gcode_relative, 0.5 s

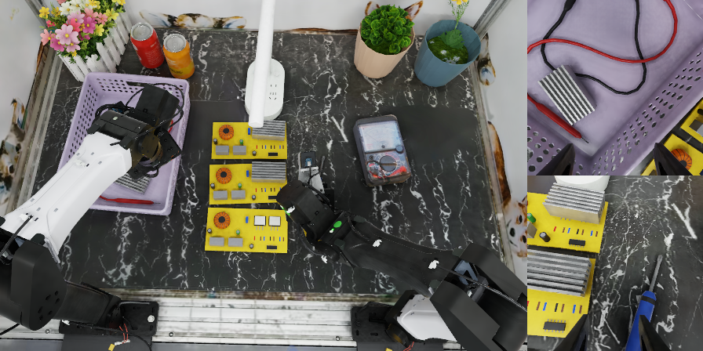R 286 -101 58, 71 10 -70, 16 -99 2, 43. L 322 229 120, 29 17 -94, 62 -79 5, 65. Camera -2 -3 895, 35 -1 -94, 2 -100 2

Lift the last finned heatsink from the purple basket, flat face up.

T1 G91 G1 X-16.7 Y-14.3 Z-3.7 A-0.1 B-0.1 C-13.5 S41.8
T2 G91 G1 X-10.6 Y29.5 Z-20.0 A0.7 B2.0 C18.6 S64.3
